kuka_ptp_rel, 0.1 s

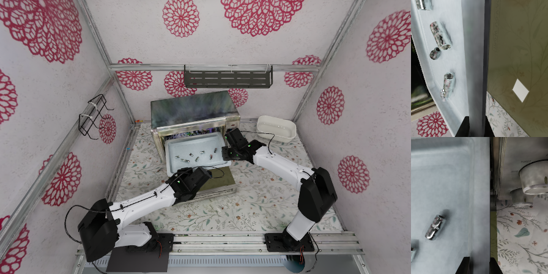R joints 37 99 80 -37 7 25, 369 -49 161, 52 25 -81, 21 -96 -16, 20. L joints -52 74 47 -35 -46 38, 270 157 152, 78 19 -60, -59 -11 -80, 11. Camera -125 51 886, 64 1 -77, 0 -100 -1

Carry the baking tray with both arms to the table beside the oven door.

R: PTP_REL {A1 0.49, A2 -1.24, A3 -0.89, A4 -0.38, A5 0.31, A6 0.42}
R: GRIP(13.9)
L: PTP_REL {A1 -1.12, A2 -0.38, A3 0.65, A4 -2.33, A5 0.14, A6 -1.37}
L: GRIP(0.0)
